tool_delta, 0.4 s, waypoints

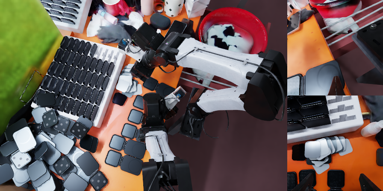R -18 658 320, -40 90 19, 46 2 89, 77. L 114 741 223, 49 55 68, 70 23 -68, 0. Camera 770, 0 96 29, 100 0 0

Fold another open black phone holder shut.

R428501538497456504501 L503496497501501501500
